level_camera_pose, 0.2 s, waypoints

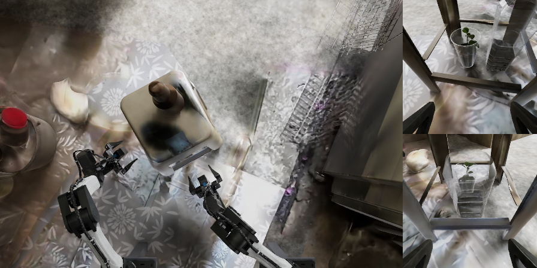R -15 1510 -80, -43 43 79, 88 0 48, 93. L -319 1510 12, 68 50 53, 61 1 -79, 93. Camera 1220, -1 100 6, 100 1 0
R496877230457543579588500548093 L420877253568550553561501421093

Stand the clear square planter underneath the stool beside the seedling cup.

R496878230457543579588500548094 L420877253568550553561501421094
